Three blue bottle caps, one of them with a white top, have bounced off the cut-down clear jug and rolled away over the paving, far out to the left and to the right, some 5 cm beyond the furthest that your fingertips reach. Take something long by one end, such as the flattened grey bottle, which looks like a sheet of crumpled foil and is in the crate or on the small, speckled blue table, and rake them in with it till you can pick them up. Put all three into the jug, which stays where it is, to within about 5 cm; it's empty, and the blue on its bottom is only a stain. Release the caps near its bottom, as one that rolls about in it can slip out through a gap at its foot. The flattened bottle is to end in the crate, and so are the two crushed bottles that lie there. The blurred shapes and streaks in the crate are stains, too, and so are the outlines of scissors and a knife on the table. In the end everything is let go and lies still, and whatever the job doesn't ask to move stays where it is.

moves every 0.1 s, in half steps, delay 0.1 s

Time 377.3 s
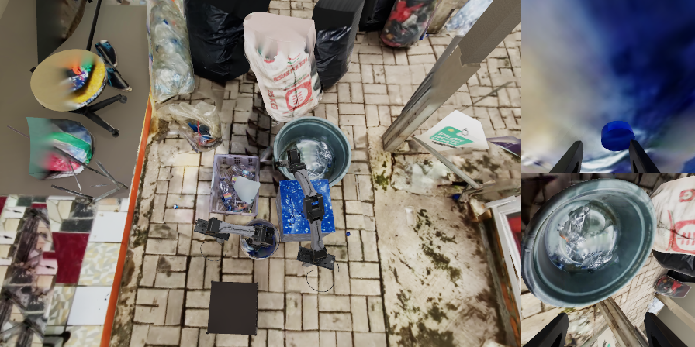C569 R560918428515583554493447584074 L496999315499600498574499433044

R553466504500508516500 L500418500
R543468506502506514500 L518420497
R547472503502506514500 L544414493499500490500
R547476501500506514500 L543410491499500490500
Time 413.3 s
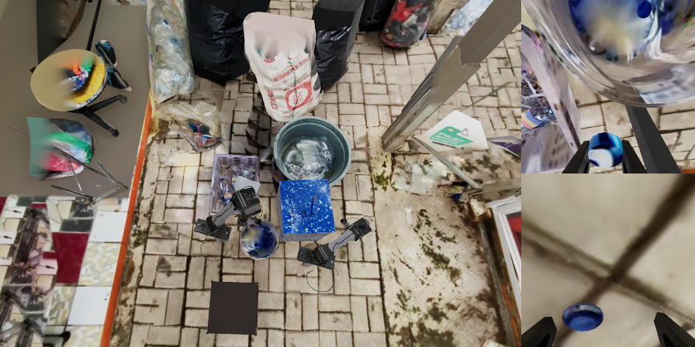C569 R668999336504600500585497552091 L475983343484598491482488402029

R493504495 L576500464508508485500
R493504495 L578502456508512485500
R493504495 L573502463508512485500
R493504495 L567508472507506483500
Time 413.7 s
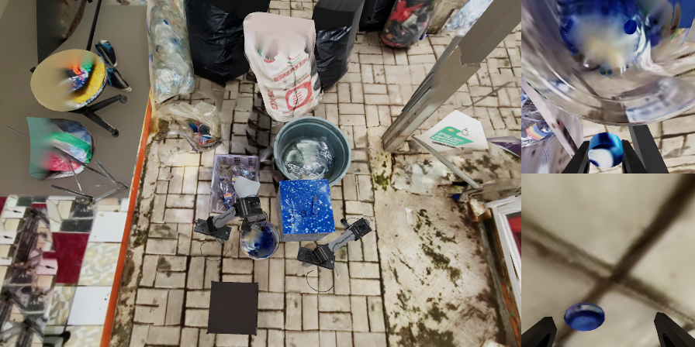C569 R668999336503600500585497552091 L482983336486599494472490405029

R493504495 L557512477506502485500
R493504495 L555516477508504485500
R493504495 L553518478506506485500
R493504495 L546518483506504485500
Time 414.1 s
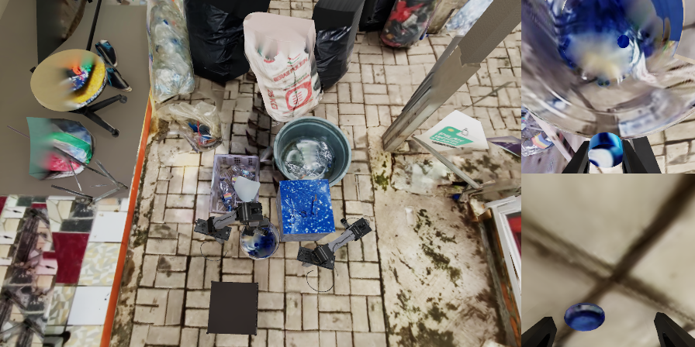C569 R668999336503600500585497552091 L487984331490599496467493406029

R493504497 L539518490506502487500
R493504497 L539516492506500487500
R495504497 L539516492506502489500
R495504497 L541516492506502487500
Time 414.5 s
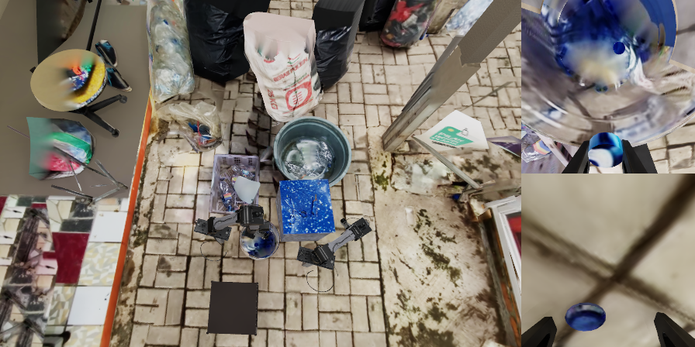C569 R668999336503600500585497552091 L488985327491600497464494407029

R495504497 L541516492506502487500
R495504497 L536514497506500489500
R495504497 L535512501506498489500
R495504497 L533510505506498489500
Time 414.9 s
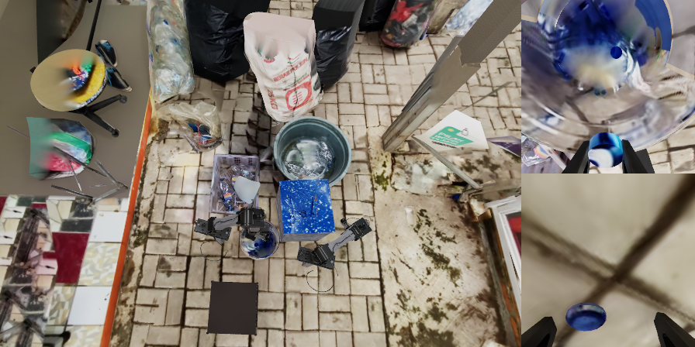C569 R668999336503600500585498552091 L490986325492600497462494408029

R495504497 L531510507506498489500
R495504497 L531510507505500491500
R496504499 L529510508505500491500
R496502499 L529510508505500491500
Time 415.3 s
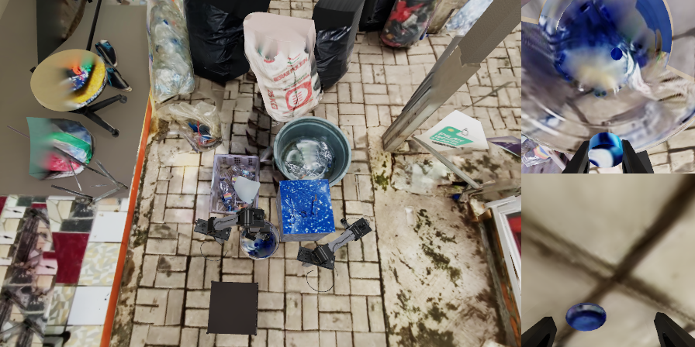C569 R668999336503600500585498552091 L490986325493600497463495407029

R496502499 L525510506505500491500
R495502497 L525510506505500491500
R495502497 L525510506505500491500
R495504497 L525510506505500491500
R496502499 L525510506505500491500
R496504499 L523508507505500493500
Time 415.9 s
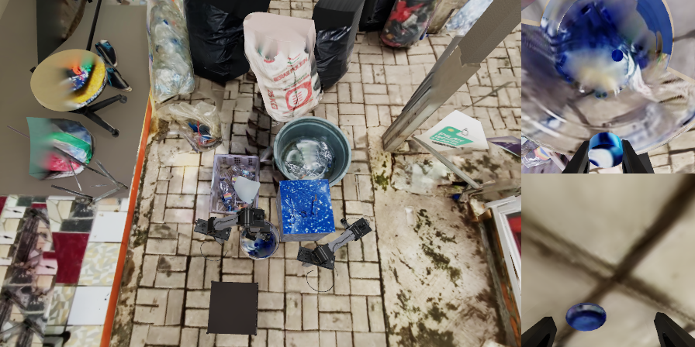C569 R668999336503600500585498552091 L491987325494600498463495407029

R496502499 L521504505505500493500
R495504497 L515502504
R495504497 L506502501
R495502497 L504502501
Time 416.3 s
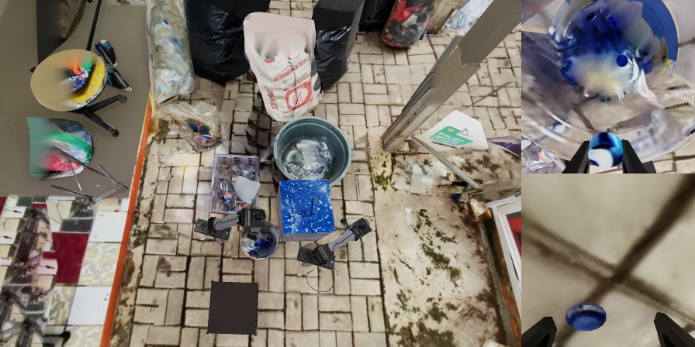C569 R668999336503600500585498552091 L493987326496600499462498407029

R496502499
R495504497
R495502497
R495502497
R496504499
R496502499
R496502499
R495502497
R495504497
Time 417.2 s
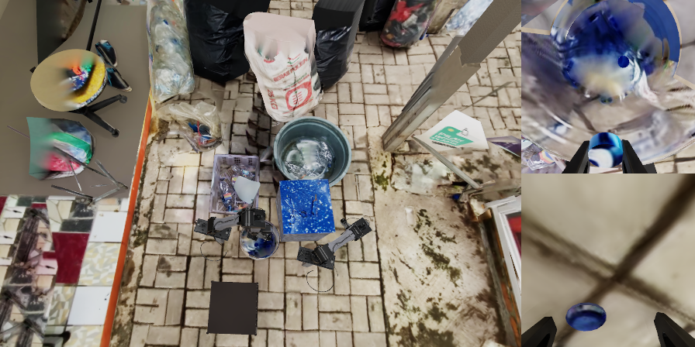C569 R668999336503600500585498552091 L494988326497600500462499407029

R495502497
R496502499
R495504497498500500495 L498530500
R495504497498500500495 L496560499498498500500
R495502497500500500490 L496582499
R496504499500500500490 L500586498
R496504499500500500490 L510582500499500492500
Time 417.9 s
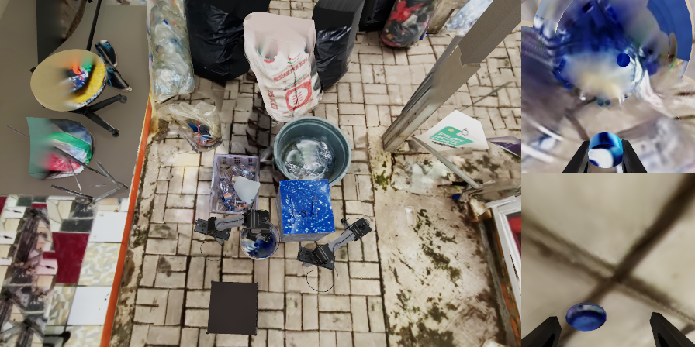C569 R668999336503600500585498552081 L491998326494600500463497407029

R498502498500500500490 L516580500499500490500
R498502498500500500490 L514582500499500492500
R498502498500500500490 L512582500499500494500
R498502500500500500490 L512582502
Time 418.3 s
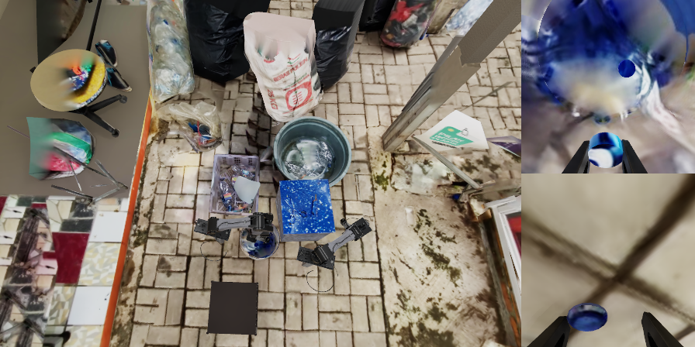C569 R668999336503600500585498552066 L492999326495600500463498407029

R498502498500500500490 L509582503
R498502498500500500490 L505584503
R498502498500500500490 L500568502
R498502500500500500490 L498558502
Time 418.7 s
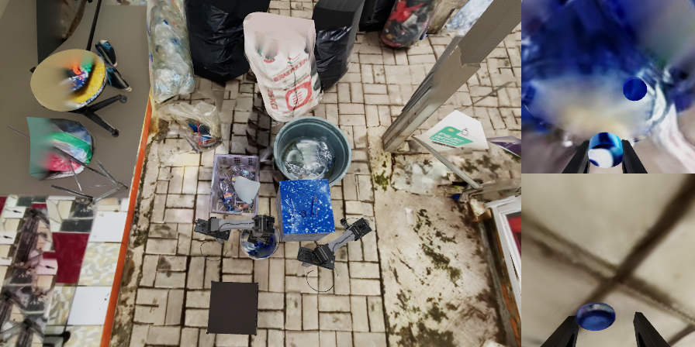C569 R668999336503600500585498552052 L493999326497600499463498407029

R498502500500500500490 L499550504
R498502498500500500490 L501550504
R498502498500500500490 L496548503
R496472501500500500490 L492530503
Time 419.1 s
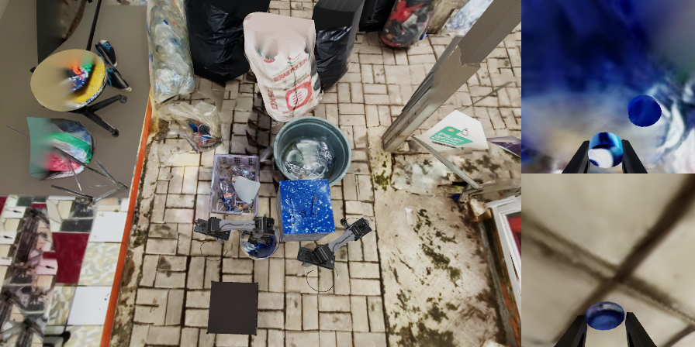C569 R668999336503600500585498552035 L493999325498600499463499407029

R493442505498500502490 L492512503
R498414510498500502490 L494500503
R531416530503500493495 L496498503
R552400549506500487495 L497498505500500500516
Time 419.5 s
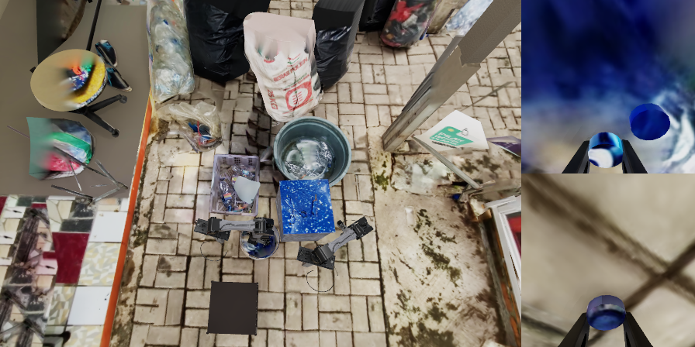C569 R660999331495600496585506552033 L493999325498600499463498407029

R546396552506500489495 L497498505500500500516
R527390544503500493505 L497498505500500500511
R524414537503500493500 L494498503
R517412534501502496500 L494498503
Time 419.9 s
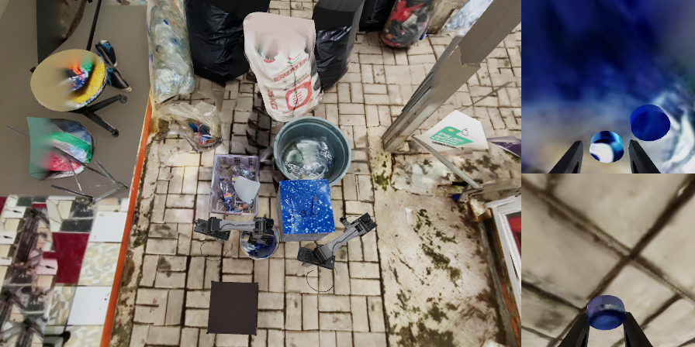C569 R663999336497600497584504554033 L493999325498600499463499407044

R509408531498502498500 L496498503
R501396530
R507410533
R509408533500502498500
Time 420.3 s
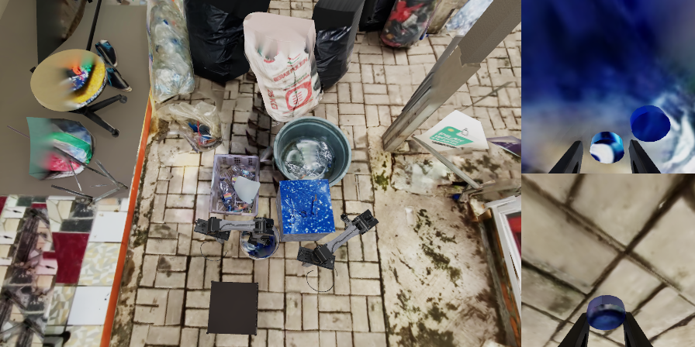C569 R661999338496600495584506554033 L493999325499600499463499407045

R502406528498502498500
R491396524496502503500
R495410523
R494392529498502498500 L496450503
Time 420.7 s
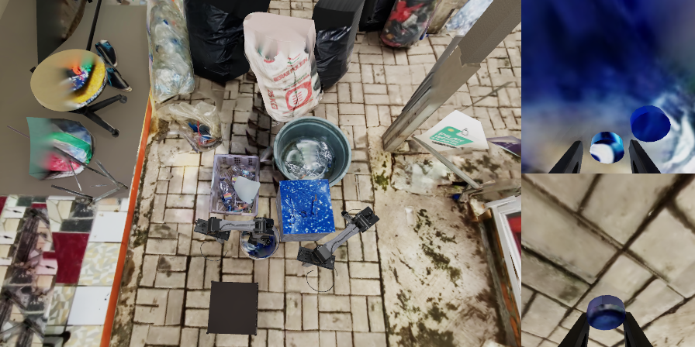C569 R660999341495600494584507554033 L493999325499600499463499407045

R484372529496502501500 L496402503
R470348527 L508360501
R469334533496500501500 L549344501499500490500
R464334528 L562342499498500488500
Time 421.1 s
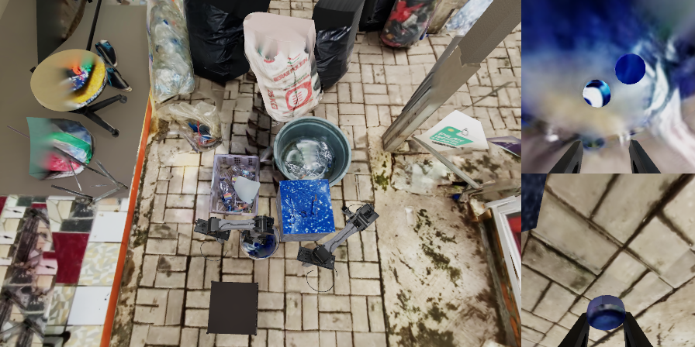C569 R657991345495600493583508555033 L487999326494600499463497407045

R457342521 L540344498499500494500
R445348510494504503500 L510350500
R438350505492502503500 L495354505499496506500
R432352504492502503500 L489362522497488509500
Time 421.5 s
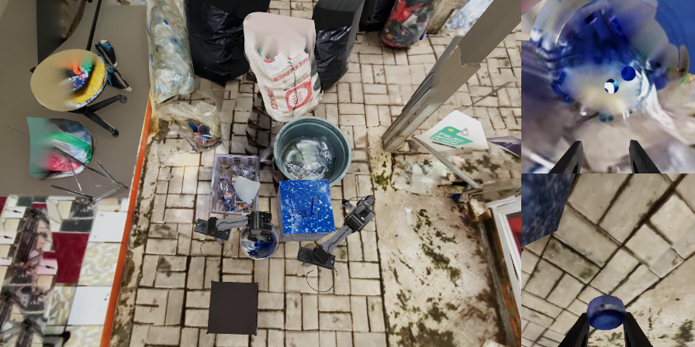C569 R651967350496600493582508557033 L494999326501600500463500407045

R425352501494502503500 L488368538497482509500
R419358496494502503500 L479380564498470510500
R412362493494504501500 L467386576496464515500
R401370491494504501500 L456392585496460515500
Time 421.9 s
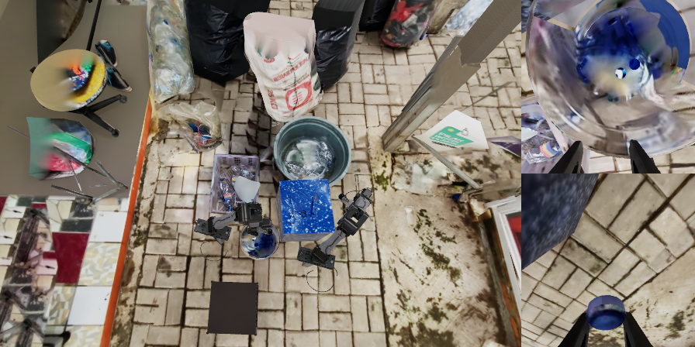C569 R641946352496600492581508558033 L495981334501600500475501403045

R393378490494504501500 L446394587496458513500
R383392485494504503500 L438394584496456511500
R376402482496504503500 L433394581496456511500
R384426479496504503500 L437406564495462509500
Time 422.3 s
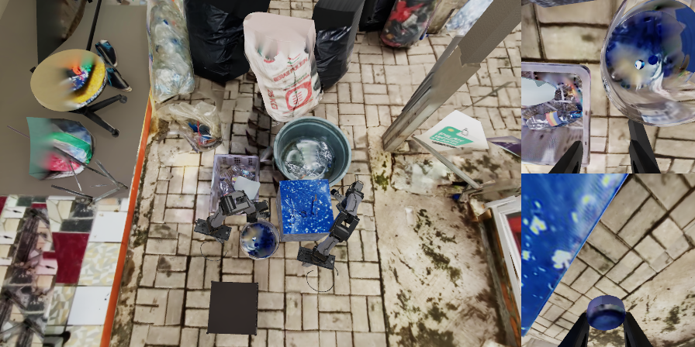C569 R627930354497600492579507560033 L492967349500600501498501400045

R396442479496506501500 L445416553495468507500
R407454484496508501500 L457422547497472505500
R433466486498508502500 L475436534498480502500
R431470488500508502500 L479434537500480500500
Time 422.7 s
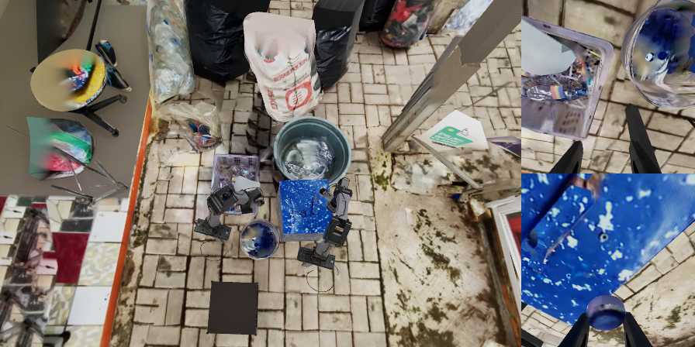C569 R610921353498599490578508562033 L482955360498600499521500402045

R425470487500508502500 L476428542502478498500
R409470489502506502500 L470420553503474495500
R426472491502506502500 L480430543503480495500
R428476489505508503500 L480430539503480495500
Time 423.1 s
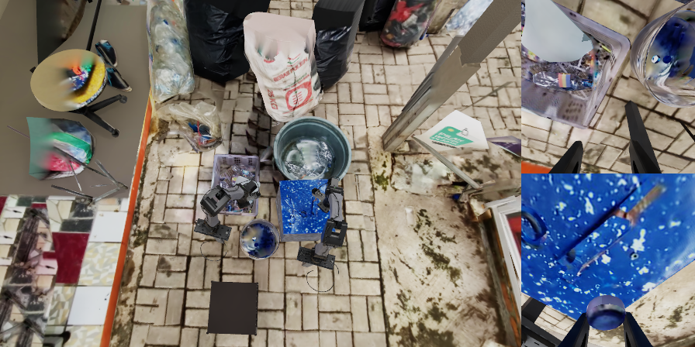C569 R597918352499599488577509563033 L477947368499600500536500407045

R423480487505508503500 L473428538502478498500
R409480485505506505500 L465418550503474495500
R424480489505504505500 L476426542505480495500
R428482489505508505500 L475426538505480495500
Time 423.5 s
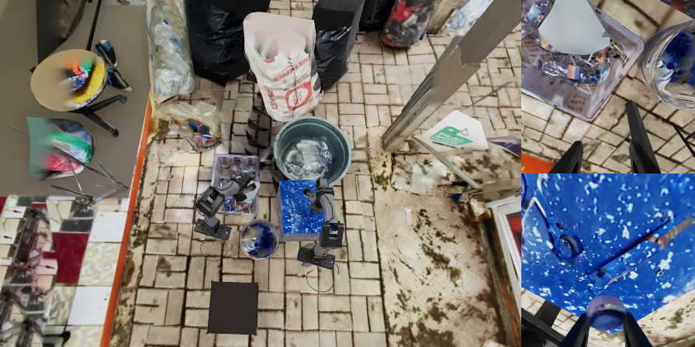C569 R587917351499599488576508564033 L473940374499600500547501412045

R423486487503508506500 L471424535503478495500
R409486485505506505500 L462414544505472493500
R425486487505506505500 L473424536507478493500
R427488487505508505500 L475424532505478493500
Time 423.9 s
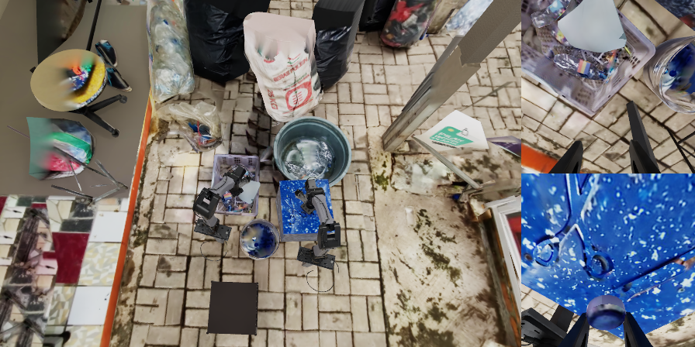C569 R573917350499599488575508566033 L467931382501600503559502420045

R426492489505508505500 L470424531505478493500
R411494487507506507500 L462414542507472493500
R426494493507506507500 L471424535507476493500
R426498495507508507500 L488442516505486493500
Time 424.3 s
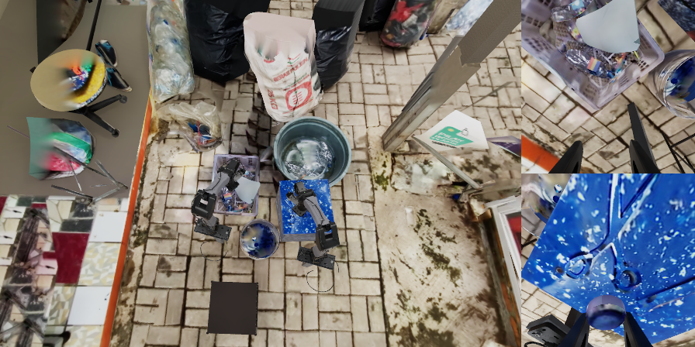C569 R562917347500599488574508567033 L461923388501600506569503428045

R420504496507508507500 L502460500501494496500
R404508496509506507500 L505468495
R421510500507506509500 L506468501503496495500
R424516503507508509500 L509466505505496493500
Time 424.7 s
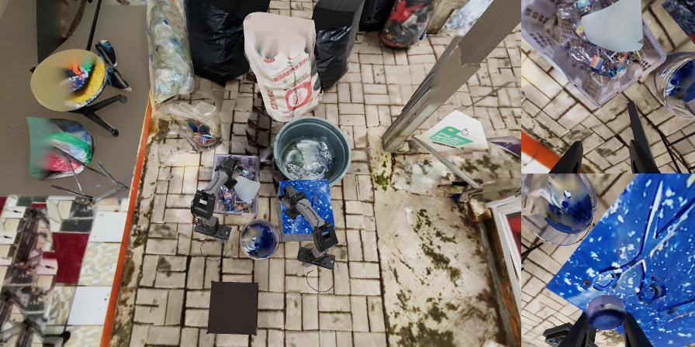C569 R551918343500599489572508568033 L459921389501600505571503430045

R419518502507508509500 L509466505507496493500
R405524498507506507500 L509466507507498493500
R419518500507506507500 L509466507507496493500
R422520504507508509500 L509466507507496493500
